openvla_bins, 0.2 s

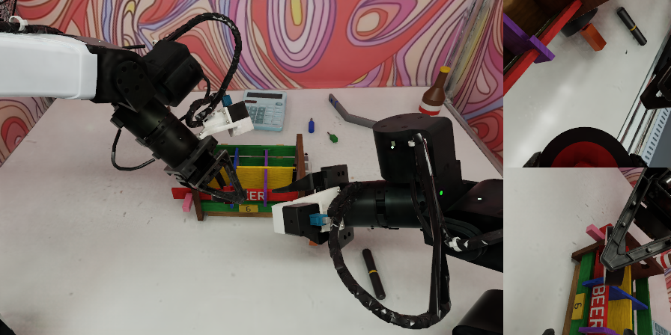R 45 55 471, -83 8 55, -10 -100 0, 39. L -35 39 496, 67 66 35, 45 2 -89, 53. Camera 495, -3 -74 -68

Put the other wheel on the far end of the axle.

120 130 135 126 130 128 108 128 128 128 128 128 128 34
